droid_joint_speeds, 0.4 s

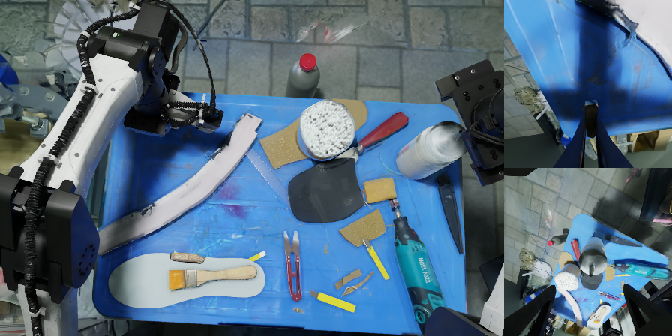R joints -11 117 126 -90 0 53, 401 -305 221, 14 -3 -99, -88 -45 -11, 94. L joints -11 135 114 -71 0 88, 440 145 41, -4 1 -100, -99 16 4, 13. Camera 204 -33 826, 20 1 -98, 7 -100 0

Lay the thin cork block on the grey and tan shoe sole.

[0.00, 0.00, 0.00, 0.00, 0.00, 0.00, 0.00, -0.04, -0.53, -0.83, 0.29, 0.00, -0.48, 0.91]
